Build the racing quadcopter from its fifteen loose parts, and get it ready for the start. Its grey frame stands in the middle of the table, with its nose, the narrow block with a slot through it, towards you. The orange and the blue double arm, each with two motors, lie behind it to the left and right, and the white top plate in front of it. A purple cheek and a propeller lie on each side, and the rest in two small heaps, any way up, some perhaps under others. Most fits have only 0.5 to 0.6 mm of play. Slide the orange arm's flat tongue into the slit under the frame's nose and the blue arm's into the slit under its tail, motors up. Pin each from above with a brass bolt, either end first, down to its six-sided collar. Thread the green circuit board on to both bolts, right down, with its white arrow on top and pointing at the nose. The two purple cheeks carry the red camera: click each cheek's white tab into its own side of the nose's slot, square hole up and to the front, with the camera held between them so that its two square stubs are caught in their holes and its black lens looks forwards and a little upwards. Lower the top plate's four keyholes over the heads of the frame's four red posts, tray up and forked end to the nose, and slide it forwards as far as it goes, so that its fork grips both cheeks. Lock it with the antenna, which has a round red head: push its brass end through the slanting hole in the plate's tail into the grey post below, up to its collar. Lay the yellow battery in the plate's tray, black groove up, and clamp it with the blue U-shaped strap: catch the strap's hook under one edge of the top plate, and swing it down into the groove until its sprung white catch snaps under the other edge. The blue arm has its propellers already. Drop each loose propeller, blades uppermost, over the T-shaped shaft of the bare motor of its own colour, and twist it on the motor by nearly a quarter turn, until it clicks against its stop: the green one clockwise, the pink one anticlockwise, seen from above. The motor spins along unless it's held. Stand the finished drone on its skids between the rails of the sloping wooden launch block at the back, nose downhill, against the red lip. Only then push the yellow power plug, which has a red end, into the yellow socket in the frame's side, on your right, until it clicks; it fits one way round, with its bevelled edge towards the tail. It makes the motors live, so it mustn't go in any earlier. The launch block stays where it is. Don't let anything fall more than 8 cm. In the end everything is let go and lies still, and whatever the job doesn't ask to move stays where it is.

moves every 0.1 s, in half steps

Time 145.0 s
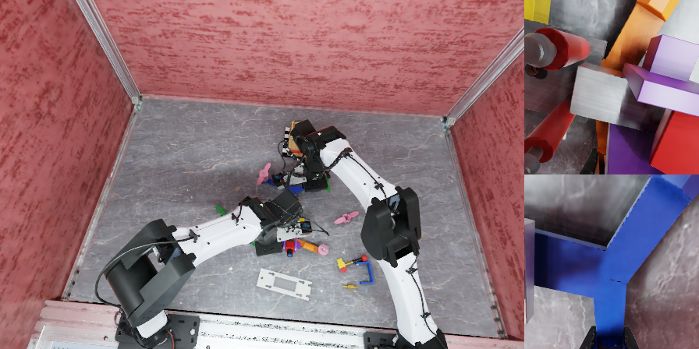C562 R538705345499600499484501599019 L509704303516599505515503401017

R501494488503502502490
R500492486
R501490484
R500490490503500502490
R500492490
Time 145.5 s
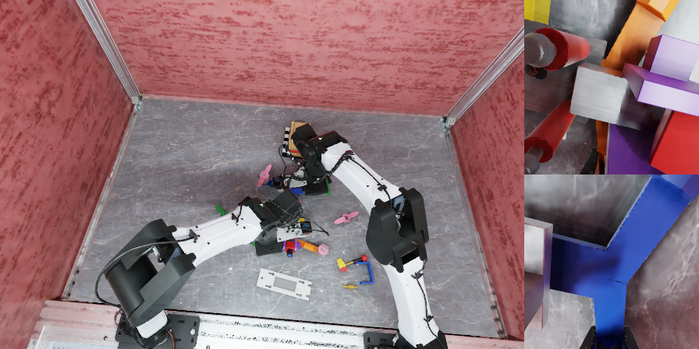C562 R539705343499600501486499599019 L509704303516599505515503401017

R499492487499498502490
R500492486
R500492486
R499492487
R499492487494498501490
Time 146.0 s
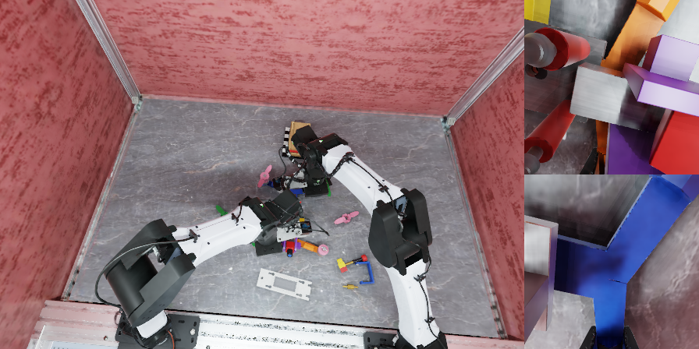C562 R539705342500600503486497599019 L509704303516599505515503401017

R499492487494498501490
R499492487494498501490
R499492487494498501490
R499492487494498501490
R499492487494498501490
R499492487494498501490
R499492487494498501490
R499492487
R501492488
R500492490
R498494489
R498494492
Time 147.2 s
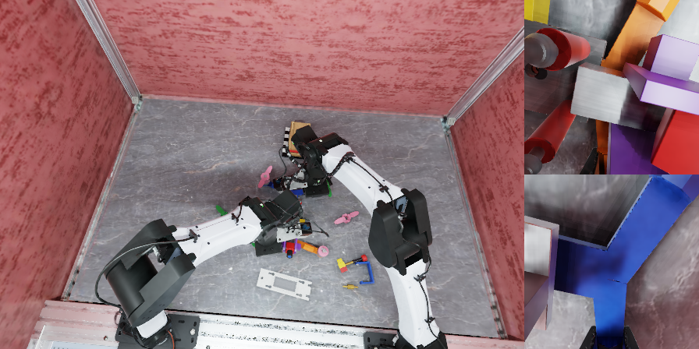C562 R539705342500600502486498599019 L509704303516599504514502401017

R497496493
R496496495
R496496495 L499500504
R496496495 L499500504
R495498507 L499500504
R494498515508500503490 L499500504
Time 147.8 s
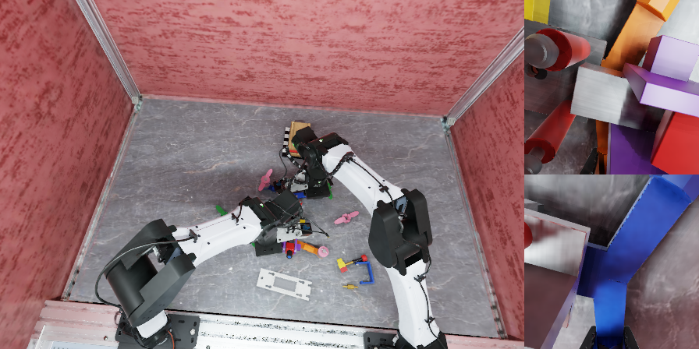C562 R540705339500600497485503599019 L509704303516599504513502401017

R494498515508500503490 L499500504
R494498515508500503490 L499500504
R495498511508502503490
R496498509508502503490 L499500504
R495498507506502502490
R495496507507502500490
R497496505507504500490
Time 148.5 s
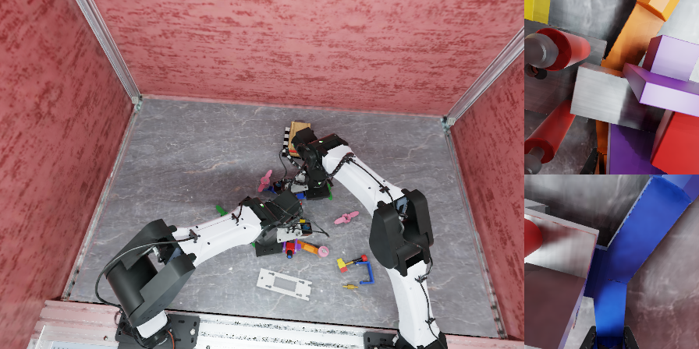C562 R539705338500600497485503599019 L509704303516599504514502401017

R498496503507504500490
R497496501507504500490
R498496499506506499490
R499496497506506499490
R499496497506506499490
